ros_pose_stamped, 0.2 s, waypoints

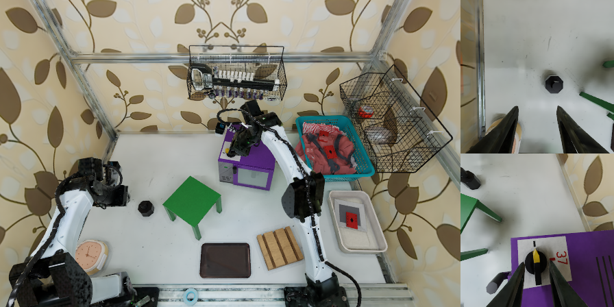R 483 -39 187, 24 52 -82, 95 -28 9, 34. L 294 361 147, 38 0 -92, 2 -100 1, 55. Camera -123 -40 907, 63 1 -78, 0 -100 -1
right_pose: {position: {x: 0.4831, y: -0.0388, z: 0.1870}, orientation: {x: -0.756, y: -0.582, z: -0.265, w: 0.141}}
right_gripper: {position: 0.0337}
left_pose: {position: {x: 0.2939, y: 0.3607, z: 0.1468}, orientation: {x: 0.981, y: 0.010, z: 0.196, w: 0.001}}
left_gripper: {position: 0.0551}

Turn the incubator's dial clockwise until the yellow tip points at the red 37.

right_pose: {position: {x: 0.4857, y: -0.0374, z: 0.1802}, orientation: {x: -0.755, y: -0.586, z: -0.263, w: 0.133}}
right_gripper: {position: 0.0072}
left_pose: {position: {x: 0.2939, y: 0.3606, z: 0.1472}, orientation: {x: 0.980, y: 0.005, z: 0.201, w: 0.003}}
left_gripper: {position: 0.0558}
